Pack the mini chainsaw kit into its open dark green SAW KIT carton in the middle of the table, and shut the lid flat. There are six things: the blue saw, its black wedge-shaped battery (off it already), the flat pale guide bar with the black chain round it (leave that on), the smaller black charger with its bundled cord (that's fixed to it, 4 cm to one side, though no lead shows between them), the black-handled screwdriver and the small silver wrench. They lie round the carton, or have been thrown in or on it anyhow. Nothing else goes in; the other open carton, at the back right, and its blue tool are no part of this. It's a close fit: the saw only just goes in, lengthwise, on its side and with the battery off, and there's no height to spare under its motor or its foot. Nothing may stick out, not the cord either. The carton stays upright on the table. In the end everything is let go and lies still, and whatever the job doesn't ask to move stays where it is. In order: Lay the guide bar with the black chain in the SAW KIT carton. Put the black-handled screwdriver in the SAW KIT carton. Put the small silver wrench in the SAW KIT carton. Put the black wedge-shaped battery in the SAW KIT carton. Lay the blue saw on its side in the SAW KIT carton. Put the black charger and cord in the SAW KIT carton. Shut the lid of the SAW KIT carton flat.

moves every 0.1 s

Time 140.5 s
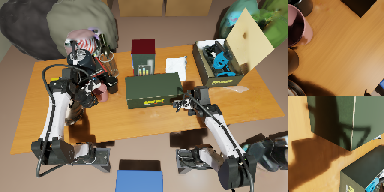C559 R561706371498573569497431573092 L429692364528591531575499434052

R499491504503499500500
R499496502
R500498502
hold
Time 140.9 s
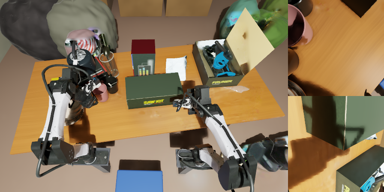C559 R561704372497571570497430571092 L429692364528591531575499434052

hold
hold
hold
hold
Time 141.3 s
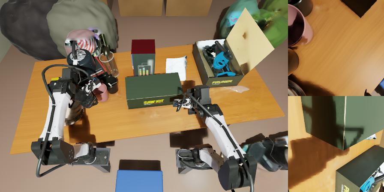C559 R561704372497571570497430571092 L429692364528591531575499434052

hold
hold
hold
hold
